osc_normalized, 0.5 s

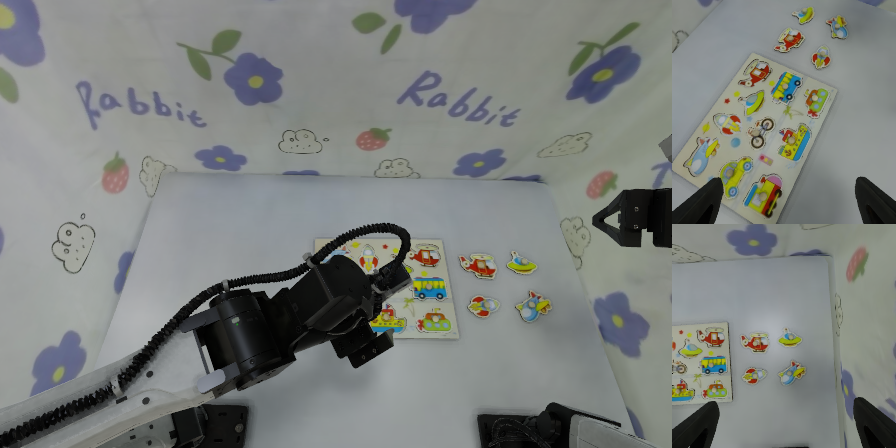R 277 -356 303, 47 -1 -88, -2 -100 0, 94. L 184 -1 185, 35 -59 -73, -87 -49 -2, 93. Camera 56 50 678, 48 1 -88, 3 -100 0

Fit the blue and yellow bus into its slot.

[0.000, 0.000, 0.000, 0.000, 0.000, 0.000, -0.99, -0.003, -0.007, 0.002, -0.003, -0.009, -0.005, -0.99]
